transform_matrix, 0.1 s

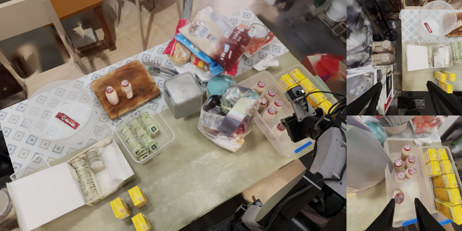R 189 -527 134, 59 -20 -79, -12 -98 16, 41. L 280 291 306, 47 1 -88, 1 -100 -1, 92. Camera 76 -56 828, 38 -21 -90, -48 -88 0
right matrix: 0.802 -0.115 0.587 0.189 0.004 -0.980 -0.197 -0.527 0.598 0.160 -0.785 0.134; gripper: 0.041
left matrix: 0.884 0.007 0.467 0.280 0.004 -1.000 0.008 0.291 0.467 -0.006 -0.884 0.306; gripper: 0.092

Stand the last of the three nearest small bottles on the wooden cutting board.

right matrix: 0.779 -0.083 0.621 0.190 0.012 -0.989 -0.149 -0.522 0.626 0.124 -0.770 0.127
left matrix: 0.884 0.007 0.467 0.280 0.004 -1.000 0.008 0.291 0.467 -0.005 -0.884 0.306
